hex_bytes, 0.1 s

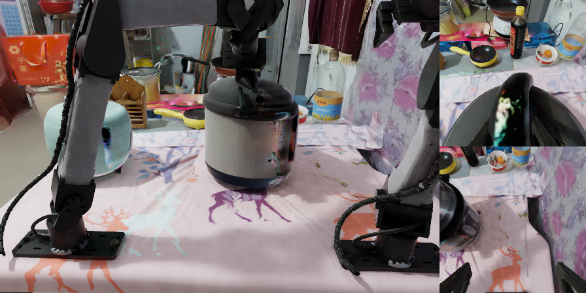R 367 64 659, 3 75 66, 100 0 -4, 93. L 66 141 835, 8 50 86, 100 -3 -7, 41. Camera 437, 0 41 91, 100 -1 0

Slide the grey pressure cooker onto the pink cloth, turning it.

8008008008008008000117F18397C376F80E87EFFF
